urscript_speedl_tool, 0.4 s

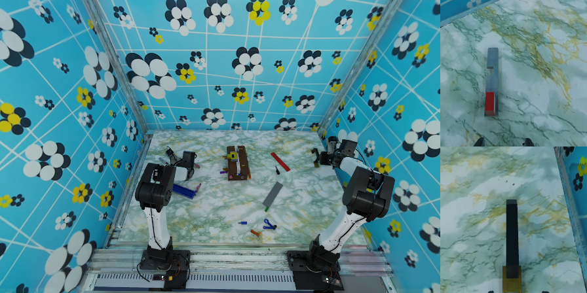R 559 794 590, 8 71 70, 100 -2 -10, 32. L -273 842 577, -60 54 59, 69 -2 72, 29. Camera 883, -1 77 64, 100 1 0

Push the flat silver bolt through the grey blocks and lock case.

speedl(in_tool([-0.001, 0.001, -0.001, 0.00, 0.00, 0.00]), a=5) # right
rq_move(165) # right
speedl(in_tool([0.001, -0.001, 0.001, 0.00, 0.01, 0.00]), a=5) # left
rq_move(175) # left
